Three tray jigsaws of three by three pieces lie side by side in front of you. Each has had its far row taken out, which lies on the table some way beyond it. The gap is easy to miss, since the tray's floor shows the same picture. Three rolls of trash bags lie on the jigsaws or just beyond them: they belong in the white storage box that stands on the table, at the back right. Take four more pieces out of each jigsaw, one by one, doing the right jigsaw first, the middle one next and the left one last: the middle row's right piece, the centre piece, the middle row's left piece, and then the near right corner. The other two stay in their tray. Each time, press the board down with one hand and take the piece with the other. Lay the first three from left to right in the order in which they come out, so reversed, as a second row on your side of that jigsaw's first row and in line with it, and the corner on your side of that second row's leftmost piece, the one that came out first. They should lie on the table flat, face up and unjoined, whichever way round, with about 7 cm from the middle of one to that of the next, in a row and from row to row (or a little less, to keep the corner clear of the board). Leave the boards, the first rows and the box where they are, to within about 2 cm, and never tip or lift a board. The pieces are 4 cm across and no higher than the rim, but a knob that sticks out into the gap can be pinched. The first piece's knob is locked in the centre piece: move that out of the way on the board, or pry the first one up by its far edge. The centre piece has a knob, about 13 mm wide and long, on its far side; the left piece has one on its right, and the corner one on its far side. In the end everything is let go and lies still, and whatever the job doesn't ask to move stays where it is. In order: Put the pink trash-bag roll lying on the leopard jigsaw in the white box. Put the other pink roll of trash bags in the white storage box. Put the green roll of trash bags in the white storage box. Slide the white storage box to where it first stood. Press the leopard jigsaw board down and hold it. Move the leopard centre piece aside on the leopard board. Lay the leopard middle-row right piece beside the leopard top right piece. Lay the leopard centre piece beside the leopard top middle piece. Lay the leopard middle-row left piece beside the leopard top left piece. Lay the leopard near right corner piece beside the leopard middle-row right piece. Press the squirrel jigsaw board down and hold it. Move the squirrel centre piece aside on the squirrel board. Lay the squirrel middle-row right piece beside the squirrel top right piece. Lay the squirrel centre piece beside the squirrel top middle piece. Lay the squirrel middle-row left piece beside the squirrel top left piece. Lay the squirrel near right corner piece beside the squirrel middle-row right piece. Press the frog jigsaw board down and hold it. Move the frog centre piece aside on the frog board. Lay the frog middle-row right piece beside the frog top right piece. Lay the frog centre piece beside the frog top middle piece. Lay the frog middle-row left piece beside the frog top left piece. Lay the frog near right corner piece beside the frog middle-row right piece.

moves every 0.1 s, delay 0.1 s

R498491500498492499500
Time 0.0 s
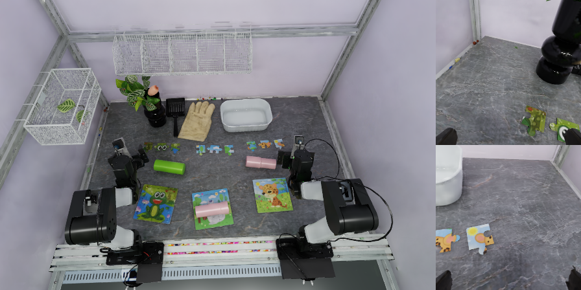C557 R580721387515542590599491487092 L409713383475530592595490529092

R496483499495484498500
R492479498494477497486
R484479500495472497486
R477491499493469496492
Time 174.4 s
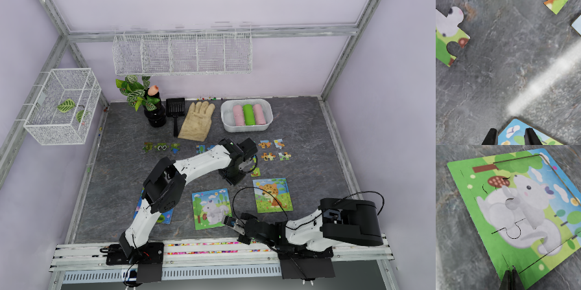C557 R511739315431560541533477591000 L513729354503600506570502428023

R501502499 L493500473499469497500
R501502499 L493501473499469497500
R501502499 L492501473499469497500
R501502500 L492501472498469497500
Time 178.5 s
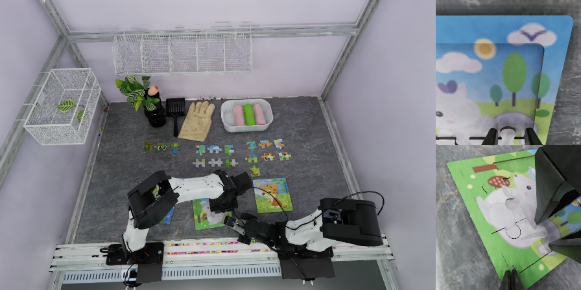C557 R511739315431560541533477591000 L505740328501600500599499515023

R501502499 L499503500
R501502500 L499505499499500502500
R502502500 L498506500
R502502500 L498506500
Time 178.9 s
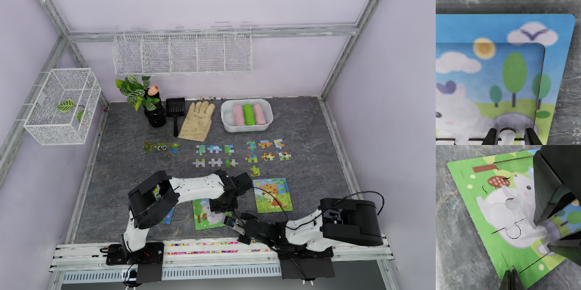C557 R511739315431560541533477591000 L505740328501600500599499515023

R501502499 L499505500
R501502499 L499506499
R501502499 L499505499
R501502500 L498505500
R501502500 L498505500
R501502499 L499505499499500502484
R501502499 L499506499499500502484
R501502499 L500505500499500502492
R502502500 L500505500499500502495
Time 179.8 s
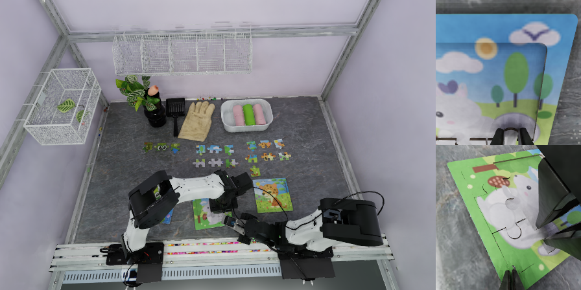C557 R511739315431560541533477591000 L505740328500600499599500515012

R502502500 L500505500499500501495
R501502500 L499505500500500501495
R501502499 L500501500
R501502499 L501496500500500499490
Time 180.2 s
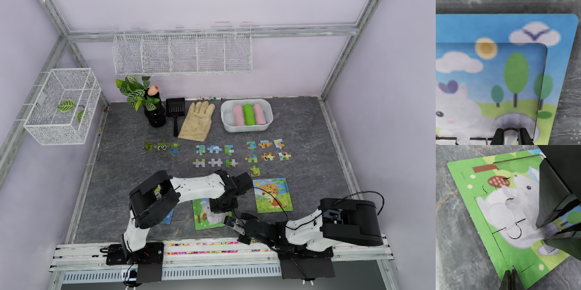C557 R511739315431560541533477591000 L505740328500600499599501515012

R501502499 L501493500
R501502499 L501489500
R502502500 L501486500
R502502500 L501483500
R501502500 L501483500
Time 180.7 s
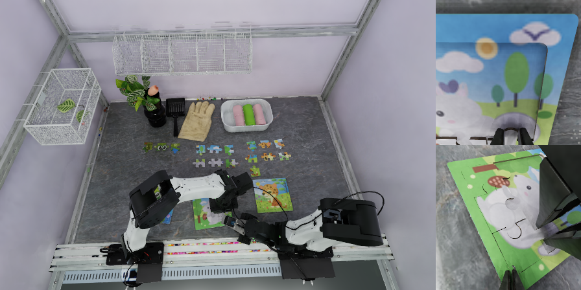C557 R511739315431560541533477591000 L505740328499600499599501515012

R501502499 L501485500
R501502499 L501486501
R501502499 L502486501
R501502500 L502486502
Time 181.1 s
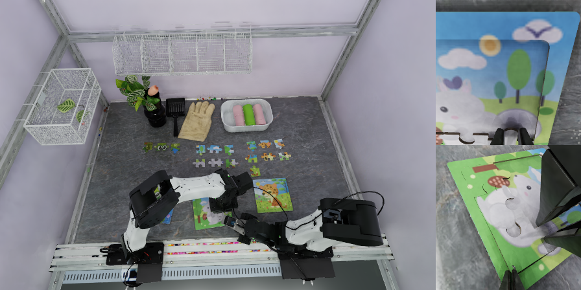C557 R511739315431560541533477591000 L505739328498600498599502515012

R501502500 L503486502
R501502500 L503487502
R501502499 L502489501
R501502499 L503491501
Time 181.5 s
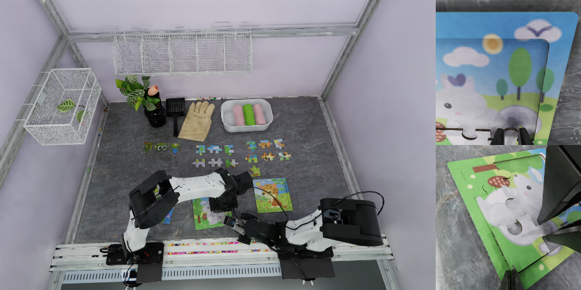C557 R511739315431560541533477591000 L504738328497600499599503515012

R501502499 L504493501
R501502499 L505496501
R501502500 L505500501
R502502500 L503503500
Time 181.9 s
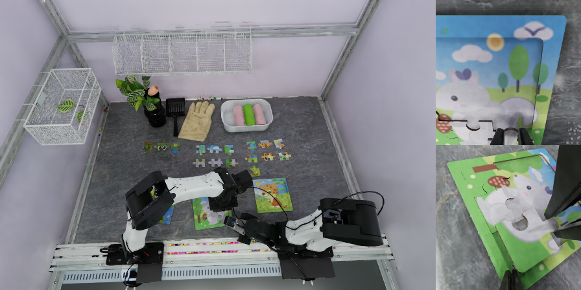C557 R511739315431560541533477591000 L505735328501600499599500515012

R502502500 L500504499
R501502499 L498505499
R501502499 L497504500
R501502499 L496504500
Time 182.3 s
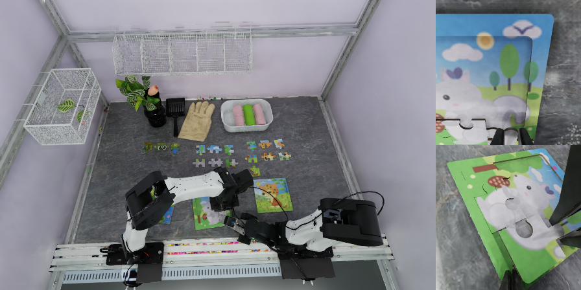C557 R511739315431560541533477591000 L506735328502600499599499515012

R501502499 L496504500
R501502499 L497504499
R502502500 L497504499
R502502500 L497504500
R502502500 L496504500
R501502499 L497504500
R501502499 L497504499
R502502499 L497503500
R502502500 L497503500
R502502500 L498503500
R501502500 L499502499
R501502499
R501502499
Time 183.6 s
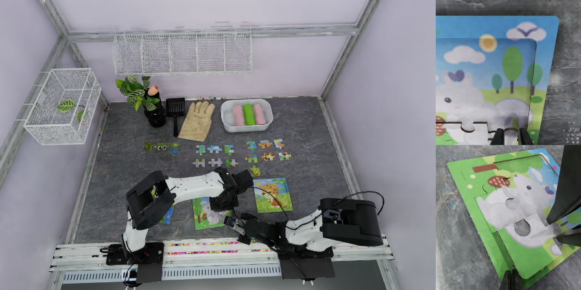C557 R511739315431560541533477591000 L506735328501600500599499515012

R501502499
R502502500
R502489500 L496497506
R502476500 L492495513500501500490
R497469500 L485494524500503500490
R486463503502502502500 L481494535500503500490
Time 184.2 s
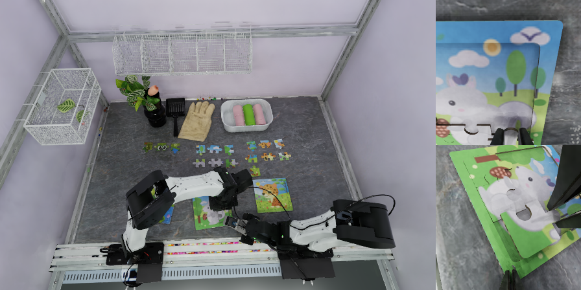C557 R514738314434565538531477592000 L504736330500600499599500514012

R476458505502503505500 L478493541500504499490
R476461506503503508500 L485493531501505499490
R468463508504505511500 L488493531501506498490
R459467509504506513500 L489493534501507498490
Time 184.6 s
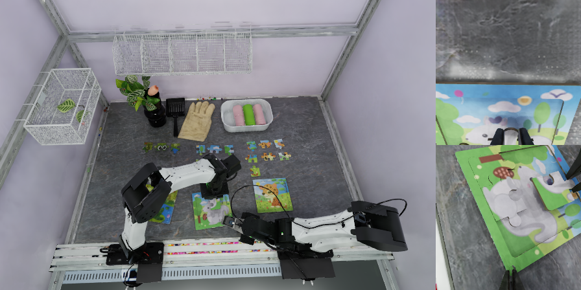C557 R514735313440571537529476593000 L495736341498600498599502513012

R448466510505507515500 L487493540501507498490
R450463511505507518500 L489493535501505498490
R445458511506507521500 L488494533501506498490
R442458512505508522500 L488493534501507498490
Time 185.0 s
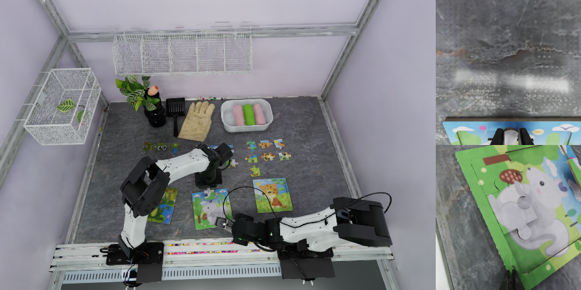C557 R508737313444574538530475592000 L490736351498600498600502510012

R437459511505508521500 L486493540502507497490
R444459511505507521500 L488493535502505497490
R442459510505507521500 L488496534502506498490
R438461511505508521500 L488500535501507498490
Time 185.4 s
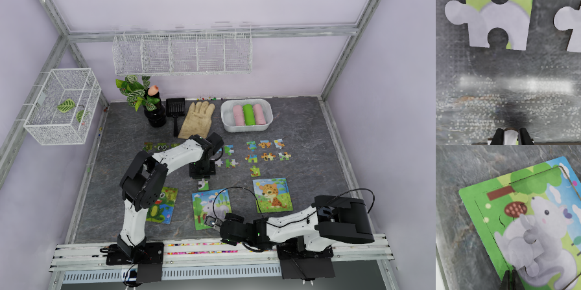C557 R499736313445573540533475591000 L484736361498600498600502506012

R438462510505508520500 L490500534502506498490
R434462510505509521500 L490503530502504498490
R433461510505509521500 L494504523502504498490
R439463509505508520500 L500503518503504497490
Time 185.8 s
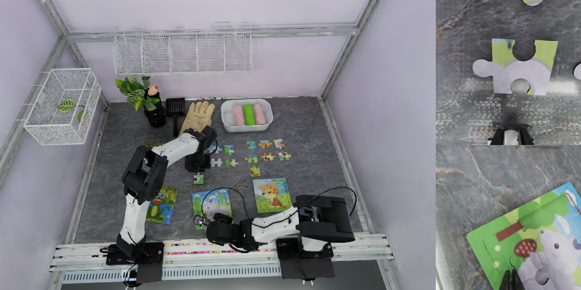C557 R488736314445572543536475590000 L479738368498600497600502503012

R439464509505509519500 L502503515503503497490
R438465509504509518500 L505501513504501497490
R442466509504508518500 L505500512504501497490
R442467508504508517500 L505499511504500497490
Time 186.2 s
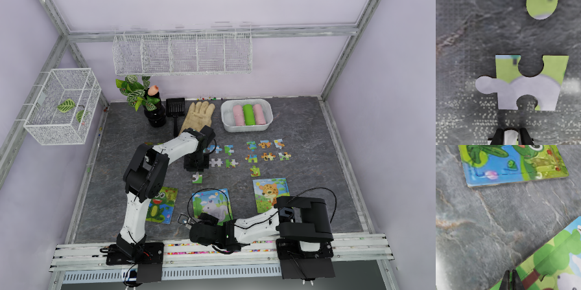C557 R472735314444569546542476588000 L478740370498600496600502500012

R443469508504509516500 L505499511504500497490
R446470507504508516500 L505499511504500497490
R447473507504508516500 L505495511504500497514
R448476508504509515500 L505491511504500497511
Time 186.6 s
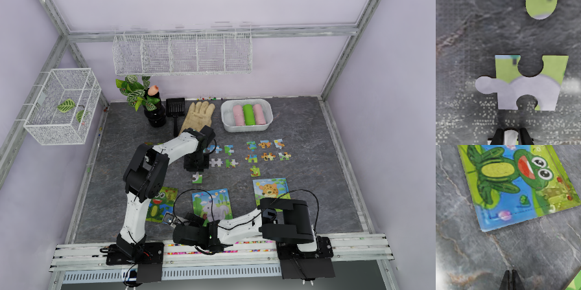C557 R463735314444568548545477586000 L478740370497600496600503500013

R451482507504508515500 L505483511504500497509
R458486506504507515500 L505475509503500497500
R471486506504506514500 L498467504503500497500
R474482506504505515500 L490463497503501498500
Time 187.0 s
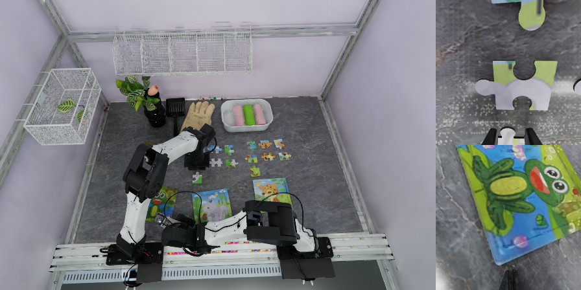C557 R455739315446568550548476584000 L479739371498600498600502500023

R473474506505505516500 L477467487503502498500
R474474505504504516500 L468472481505503497500
R475474505504504515500 L462479478505504497500
R476474505504504515500 L464485482507504497508
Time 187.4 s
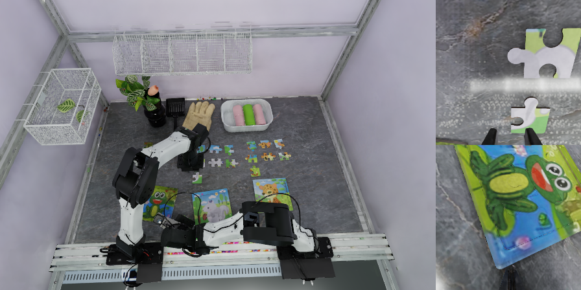C557 R455740315447567551549476584000 L471733365498600497600502498023

R476474505504504515500 L467486486508505496508
R476474504504504515500 L468487487509506496505
R477474504503503515500 L467487488509506496500
R480476503502502513500 L467487488510506497500
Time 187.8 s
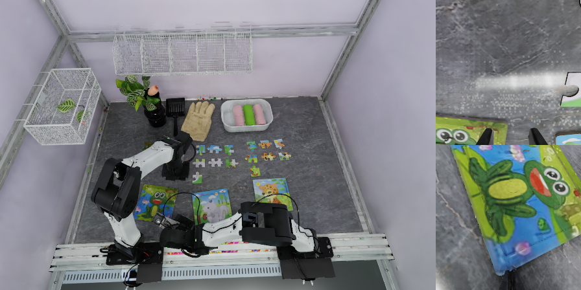C557 R453739316446565553551476582000 L458733356499600498600501495030

R485481502501501511500 L467488488509506497500
R489486501501501508500 L469490488509507497500
R493491500500500505500 L472491490509506498500
R496495500 L478492492508506498500
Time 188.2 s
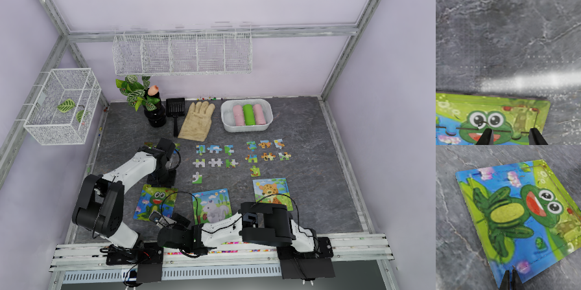C557 R449735316441559555555479581000 L446732349500600502600500492031

R498497499 L486492498507505498500
L490495501507504498500
L492499501506504498500
L493500500506503498500
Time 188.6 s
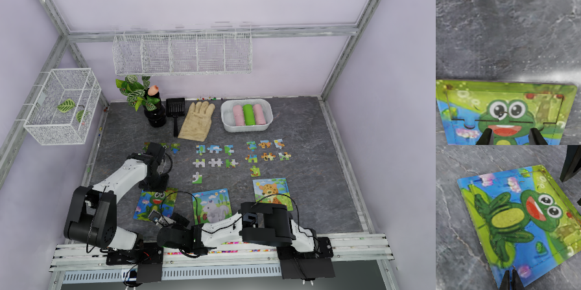C557 R448734316440558555555480581000 L440732345500600504599500488031

L496500504506502498500
L500500507506501498500
L502500509506501498500
L502500508506501498500
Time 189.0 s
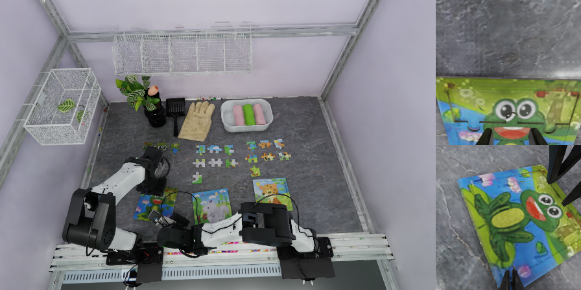C557 R448734316440558555555480581000 L439734344500600505599500487031

L502501507505500498500
L502502507504500498500
L502500507504500498500
L501499506504500498500
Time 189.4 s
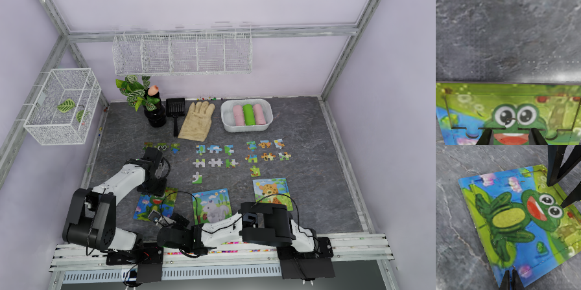C557 R448734316440558555555480581000 L439736344501600506599500486031

L501498505503500499500
L501497505503500499500
L501497505503500499500
L502497505503500498500
L501497505503500499500
